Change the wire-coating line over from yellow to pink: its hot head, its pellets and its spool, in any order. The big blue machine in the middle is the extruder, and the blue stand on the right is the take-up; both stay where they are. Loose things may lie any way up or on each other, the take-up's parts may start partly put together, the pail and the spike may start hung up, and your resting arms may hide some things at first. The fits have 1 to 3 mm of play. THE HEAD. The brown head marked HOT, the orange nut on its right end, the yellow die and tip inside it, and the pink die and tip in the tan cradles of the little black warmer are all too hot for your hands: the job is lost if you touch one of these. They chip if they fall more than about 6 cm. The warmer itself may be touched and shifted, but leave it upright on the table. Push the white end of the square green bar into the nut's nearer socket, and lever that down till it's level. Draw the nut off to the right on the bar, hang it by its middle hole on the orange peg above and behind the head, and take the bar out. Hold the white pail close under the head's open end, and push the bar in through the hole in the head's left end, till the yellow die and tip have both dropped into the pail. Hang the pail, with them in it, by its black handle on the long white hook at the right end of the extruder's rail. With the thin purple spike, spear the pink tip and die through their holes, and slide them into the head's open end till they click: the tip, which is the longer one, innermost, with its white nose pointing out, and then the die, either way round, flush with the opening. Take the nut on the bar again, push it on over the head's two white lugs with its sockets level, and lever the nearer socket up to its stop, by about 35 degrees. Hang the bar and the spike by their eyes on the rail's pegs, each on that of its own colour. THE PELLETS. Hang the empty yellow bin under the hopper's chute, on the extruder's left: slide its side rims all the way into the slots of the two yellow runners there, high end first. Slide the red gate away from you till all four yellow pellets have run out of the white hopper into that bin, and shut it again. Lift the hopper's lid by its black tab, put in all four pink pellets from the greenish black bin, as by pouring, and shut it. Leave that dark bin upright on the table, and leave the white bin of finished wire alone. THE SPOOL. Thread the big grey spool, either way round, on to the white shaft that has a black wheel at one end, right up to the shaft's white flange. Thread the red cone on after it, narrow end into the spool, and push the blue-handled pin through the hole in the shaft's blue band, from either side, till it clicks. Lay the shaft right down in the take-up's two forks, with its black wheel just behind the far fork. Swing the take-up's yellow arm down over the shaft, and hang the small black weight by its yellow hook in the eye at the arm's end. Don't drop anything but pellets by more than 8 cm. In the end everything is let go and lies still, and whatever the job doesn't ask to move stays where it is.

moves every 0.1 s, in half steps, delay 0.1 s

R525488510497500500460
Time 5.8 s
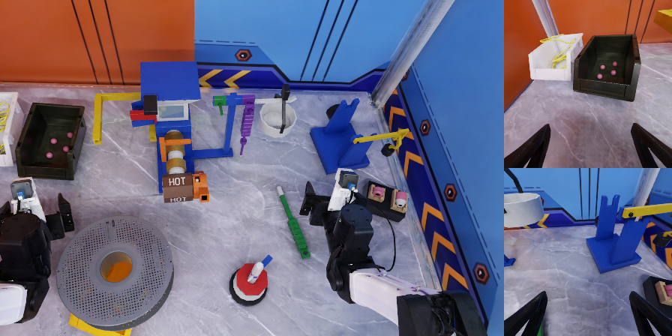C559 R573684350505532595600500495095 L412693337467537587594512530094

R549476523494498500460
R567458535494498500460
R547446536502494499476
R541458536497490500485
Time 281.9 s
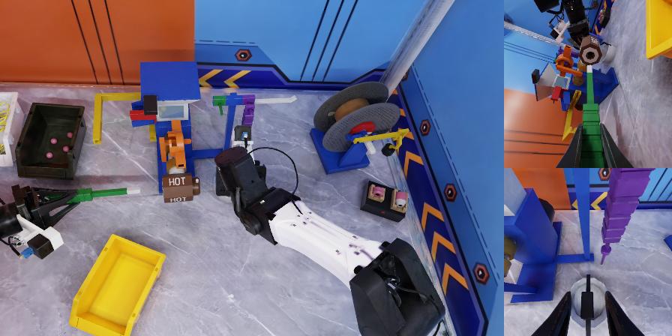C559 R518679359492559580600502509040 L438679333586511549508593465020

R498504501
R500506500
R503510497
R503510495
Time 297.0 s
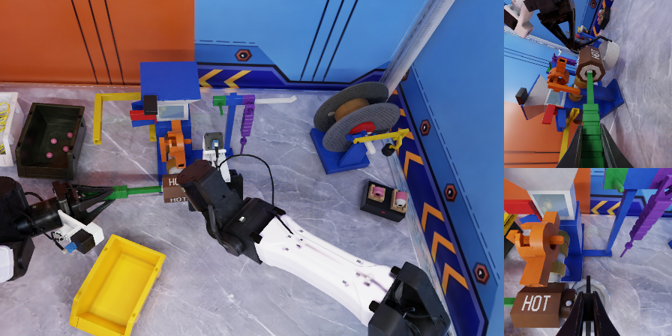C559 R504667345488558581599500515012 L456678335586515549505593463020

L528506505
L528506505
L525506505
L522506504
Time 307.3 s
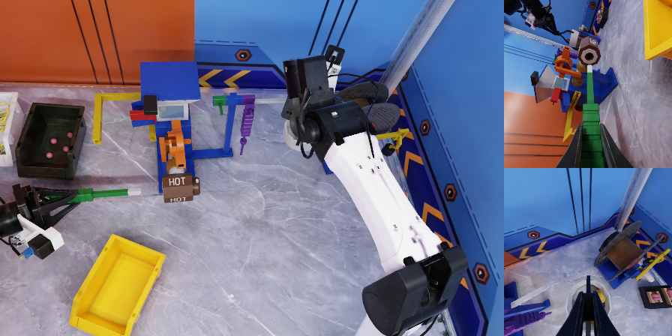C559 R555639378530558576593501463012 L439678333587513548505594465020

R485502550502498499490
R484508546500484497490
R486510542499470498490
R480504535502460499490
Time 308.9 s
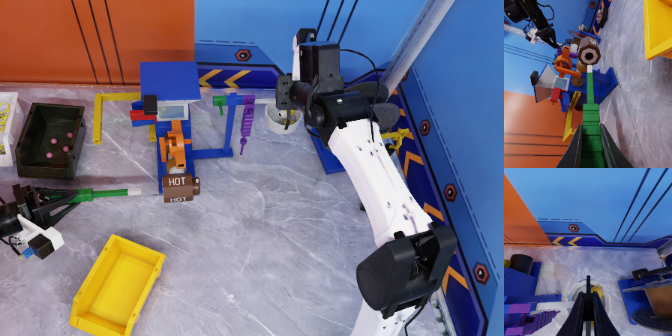C559 R544644388492560579599499511012 L439678333586513549505594465020

R492470494510494505490
R495470494511496506490
R496470493512496505490
R498472494510496505490
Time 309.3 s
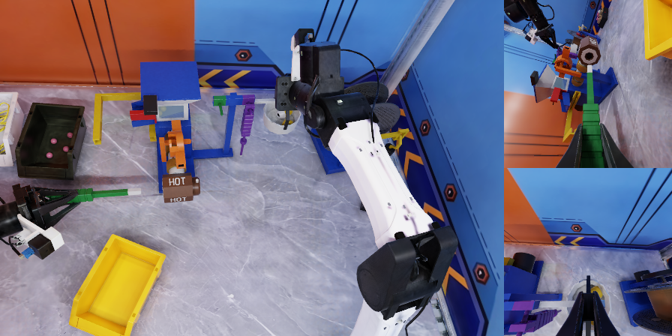C559 R543643387490559580599499513012 L439678333586513549505594465020

R496478498508498503490
R497488503
hold
R498506501
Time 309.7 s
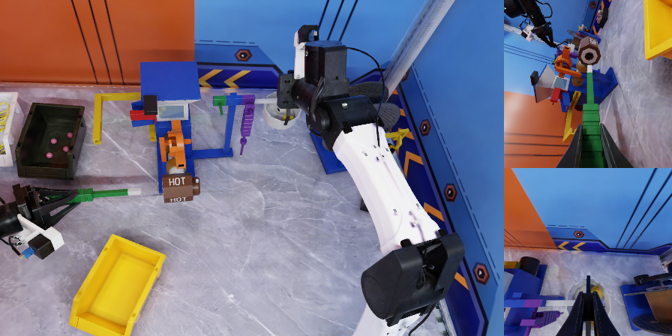C559 R543639387488555583599500514012 L439678333586513549505594465020

R499508498
R499508498
R499506498
hold
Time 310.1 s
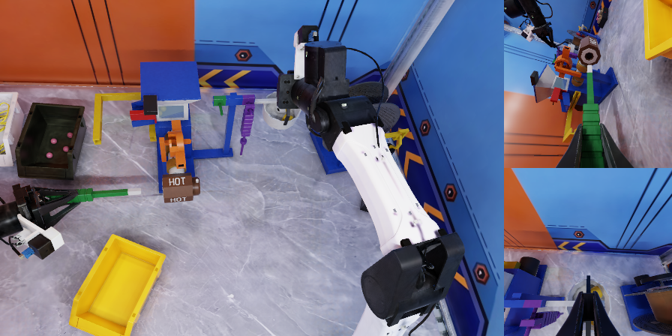C559 R543640387488556582599500514012 L439678333586513549505594465020

hold
R496516498
R493526498496498498490
R493528498
R493520501
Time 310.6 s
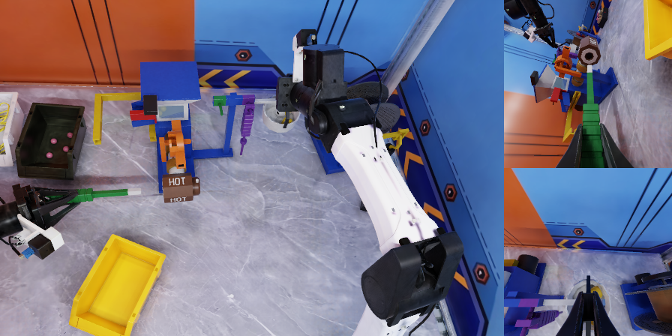C559 R543643387489557581599500514012 L439678333586513549505594465020

R493518501
R491518502
R492510499
R490506501
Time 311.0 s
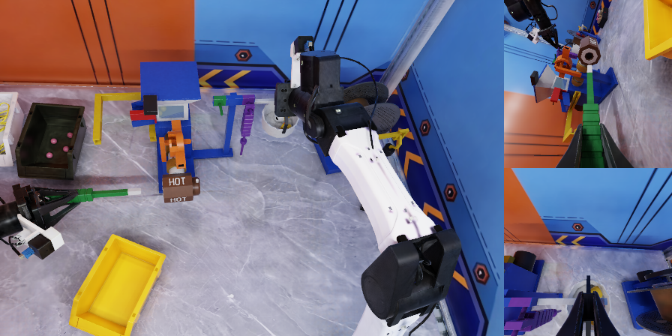C559 R543647387489558581599500514012 L439678333586513549505594465020

R490508498
R490512498
R492510497
R492510497
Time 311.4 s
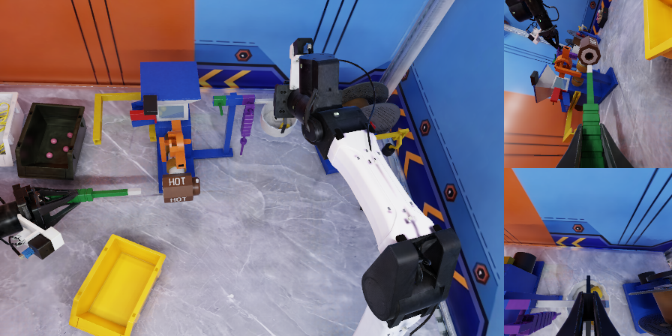C559 R543647387488556582599500514012 L439678333586513549505594465020

R492510497
R492510497
R492508497
R492508497
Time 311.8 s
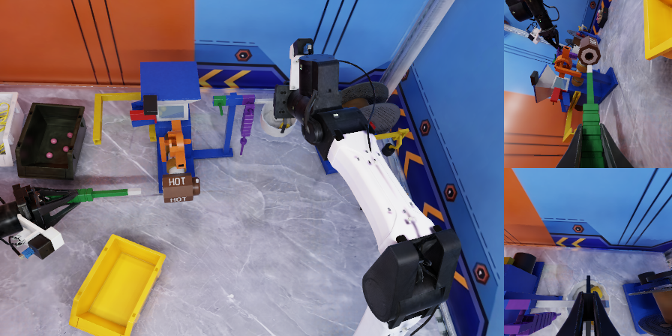C559 R543647387489556582599500513012 L439678333586513549505594465020

R495508497
R499508498
R502508499
R503508500
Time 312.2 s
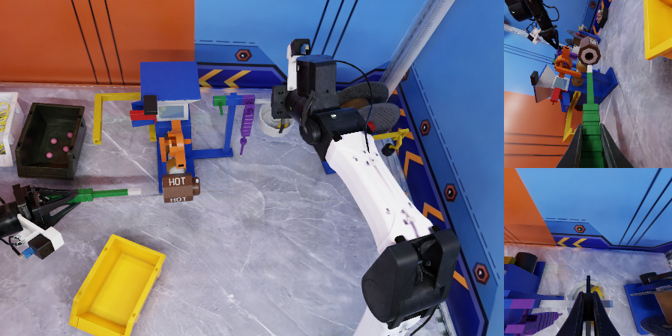C559 R542647387488556582599500514012 L439678333586513549505594465020

R503508500
R503508500
R503508500
R503508500
R503508500
R502508499
R502508499
R502508499
R502508499
R502506499
R502506499
R502506499
R502506499
R502506499
R499506498
R499506498497498500527
R502506499497498500527
R500504500497500500521
R497494505
R497490508
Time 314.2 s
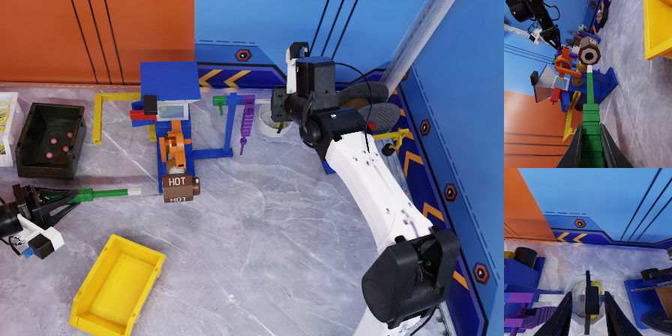C559 R542649386488559580599500515037 L439678333586513549505594465020

R499488508507500502500
R499486508507500502500
R499486508507500502500
R498486507507500502500
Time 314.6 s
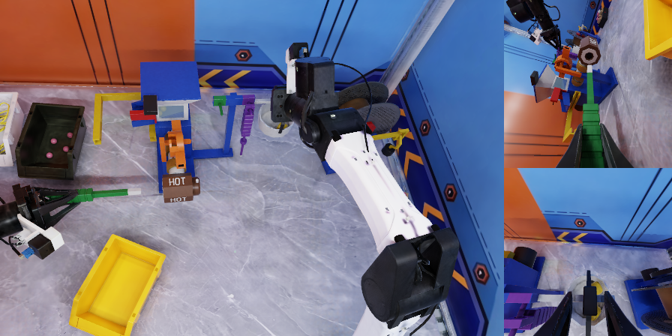C559 R541649386488559580599500515037 L439678333586513549505594465020

R500490506
R498492504
R500496500
hold
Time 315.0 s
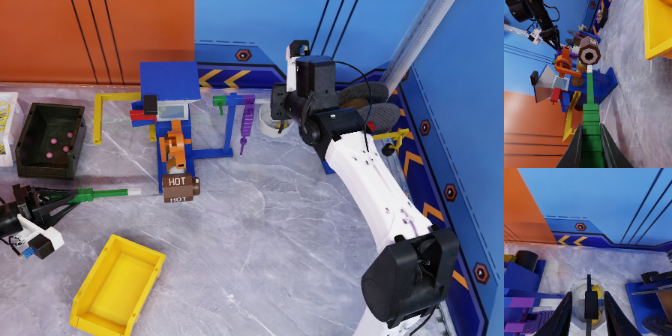C559 R541648387487557581599500515037 L439678333586513549505594465020

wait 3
R505486472496500498500
R508472445492502497500
R510458420499504498500
R511442403507506502500
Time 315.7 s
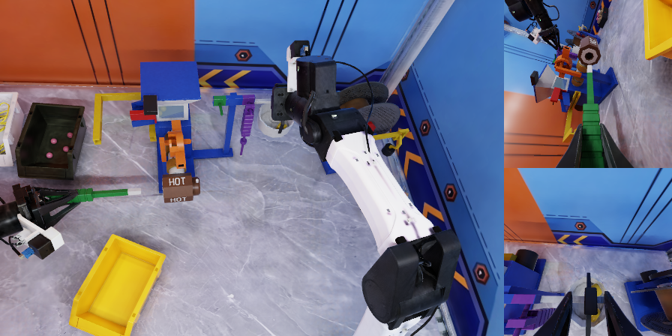C559 R542646384488558581599500515037 L439678333586513549505594465020

R510452423508506503500
R502472429511506504500
R497498429513506502500
R491518423510506502500
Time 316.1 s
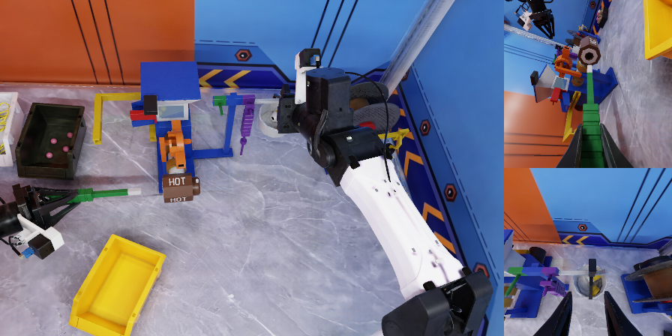C559 R542642370488554583599500514037 L439678333586513549505594465020

R471506433515504505500
R458492449521506509500
R457494460519506507500
R453506488514506507500
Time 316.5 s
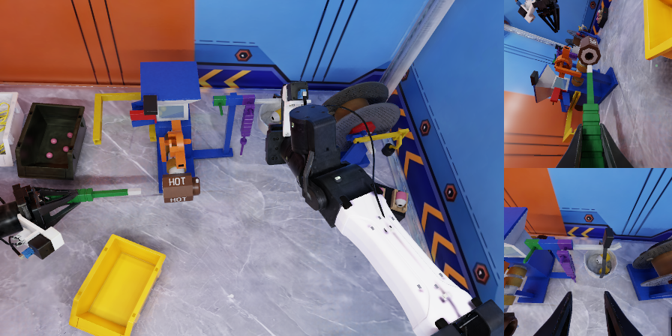C559 R534647359485551585599500517037 L439678333586513549505594465020

R454510511510508505500
R454514526507508505500
R461524526501508502500
R477516531501506502500
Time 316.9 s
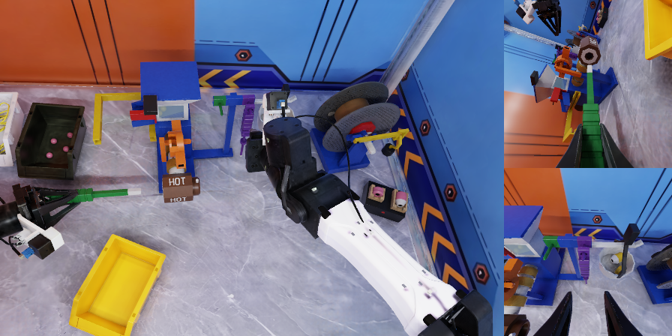C559 R527652360485550585599500517037 L439678333586513549505594465020

R489496536504506505500
R494484539507506508500
R493488535505504506500
R498492531504504505500
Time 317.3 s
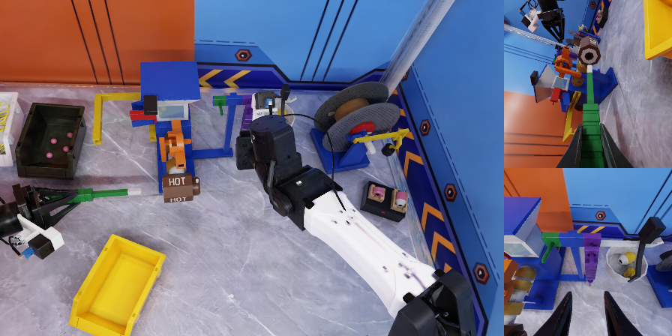C559 R524654364486550586599501516037 L439678333586513549505594465020

R496494530
R495494528
R495494528501502504500
R497494527
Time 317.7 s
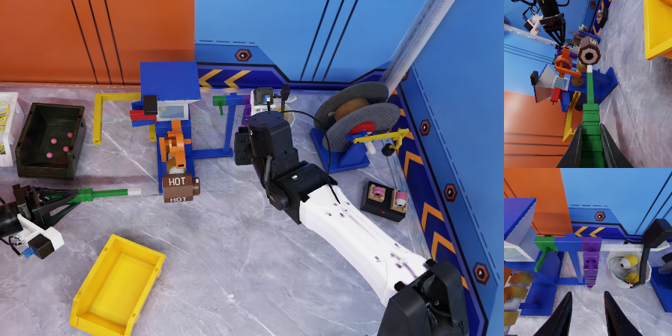C559 R524656367486550586599501515037 L439678333586513549505594465020

R497490521
R499490514
R498490510
R498490510
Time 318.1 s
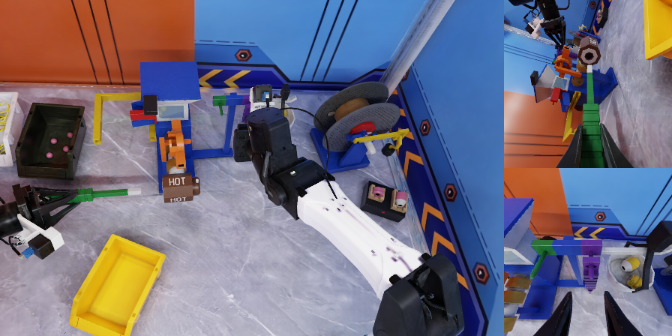C559 R524656368486550585599501515037 L439678333586513549505594465020

R499490511
R499490511
R499492508
R501496504
hold
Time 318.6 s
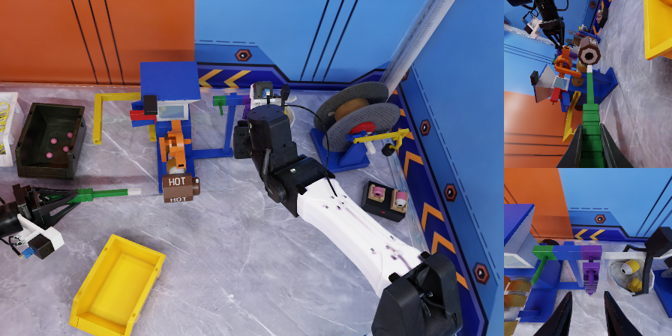C559 R523655370486549586599502515037 L439678333586513549505594465020

hold
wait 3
R501516510497500500500
R500528518494502500500
R501536523492502499500
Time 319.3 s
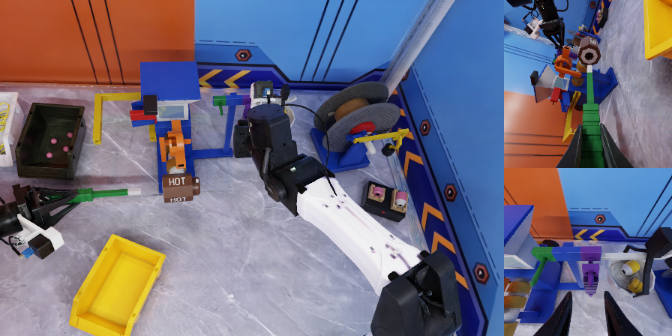C559 R524656371486550585599503514037 L439678333586513549505594465020

R499530517494502500500
R498520513
R498512513
R496510514
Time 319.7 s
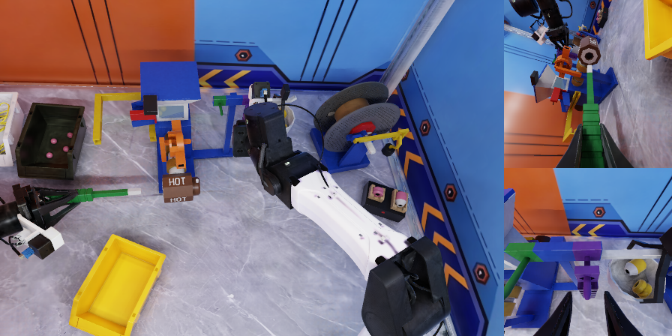C559 R524661374488553584599502513037 L439678333586513549505594465020

R497510515
R496508514
R496508514
R496504514
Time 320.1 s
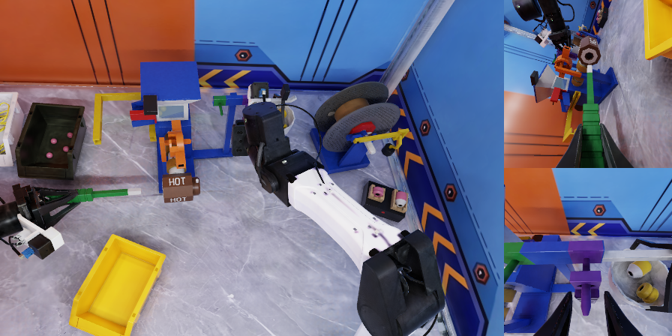C559 R523664376488553584599503513037 L439678333586513549505594465020

R498502510
R498498507
R498496504
R497496503
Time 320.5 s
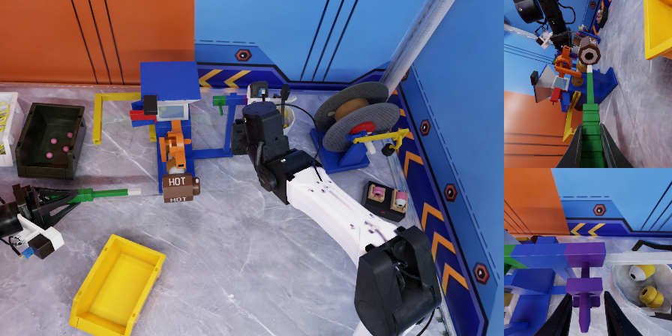C559 R523664377488553584599503513037 L439678333586513549505594465020

R498496501
hold
hold
R498500501500498500471
R500500500500498500471
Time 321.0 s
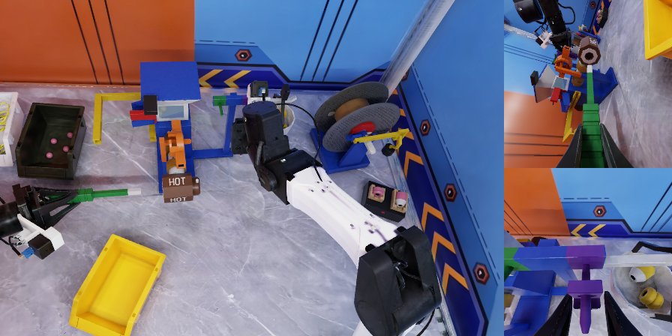C559 R523664377487552584599503513024 L439678333586513549505594465020

R500500500500498500484
R500500500499500498489
R500500500499500498489
R500500500500500500489
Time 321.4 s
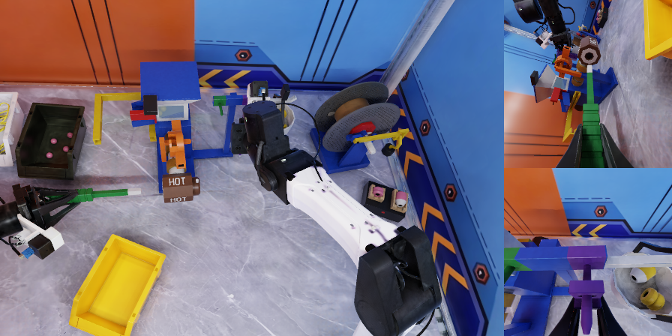C559 R523664377487552584599504514020 L439678333586513549505594465020

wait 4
R500494476
R498486454
R503484436
R510484426
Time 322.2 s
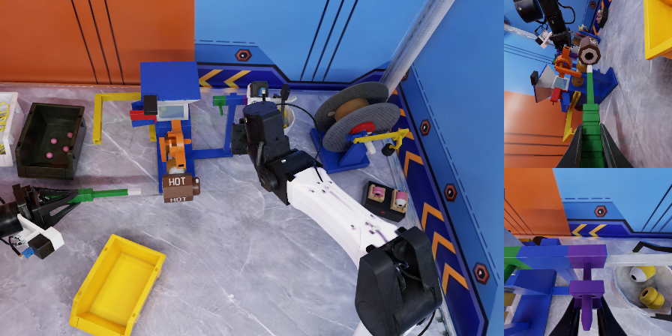C559 R523664374487552584599503514020 L439678333586513549505594465020

R511484424
R514488427498504501490
R528502441494496490490
R542514451489488481490
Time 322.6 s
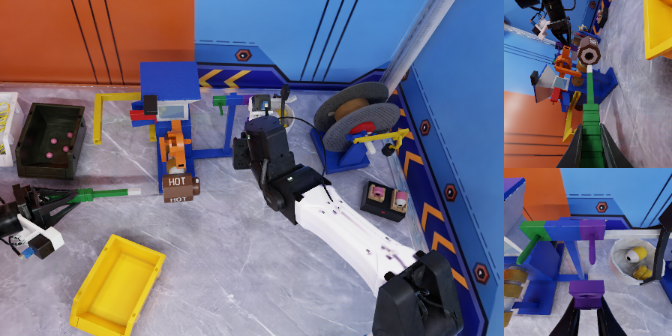C559 R524662365485553583599503516020 L439678333586513549505594465020

R543524458486476472490
R540530460482470468490
R533528461483464465490
R525526462484460466490
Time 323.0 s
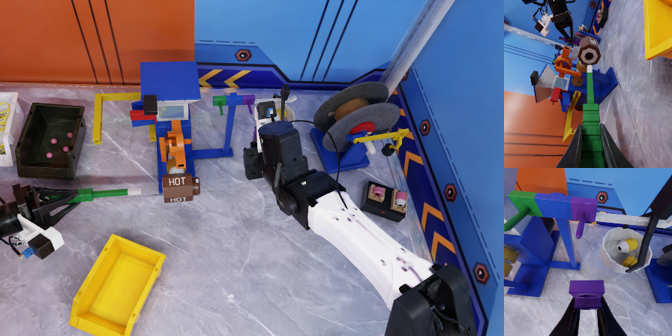C559 R530665362484561578596491526020 L439678333586513549505594465020

R524518463486458465490
R522510465487458466490
R519506467488458465490
R518496471490458467490
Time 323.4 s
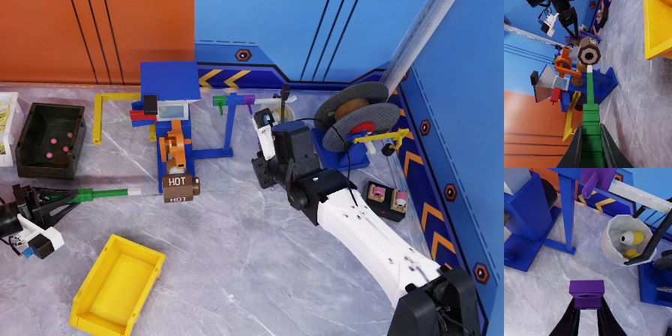C559 R535670358483570569587478544020 L439678333586513549505594465020

R517498474490458467490
R520508475487458466490
R522526470483458465490
R523542469479458463490
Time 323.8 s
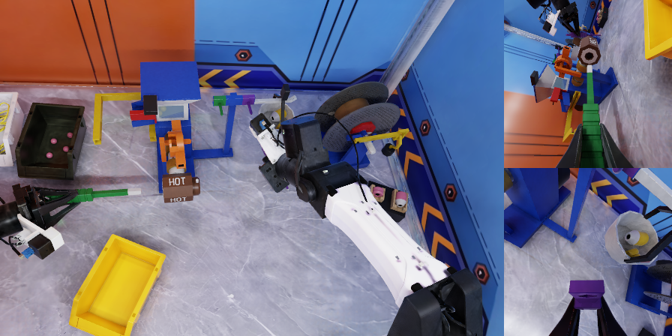C559 R538670357482575563573467560020 L439678333586513549505594465020

R523546469476458463490
R525546468476460463490
R527538466477460462490
R529534467479460463490
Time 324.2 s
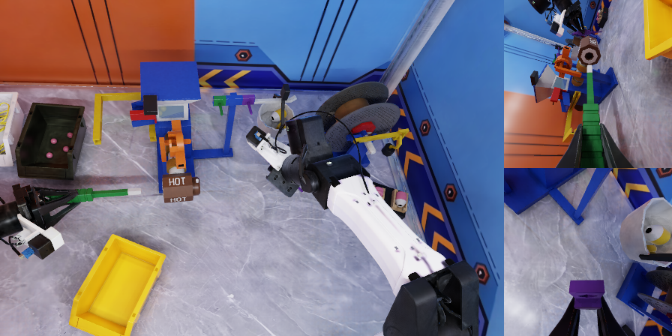C559 R542675355485583554554461575020 L439678333586513549505594465020

R532534467479460460490
R538536467477462459490
R539538466476462457490
R539538466476464457490
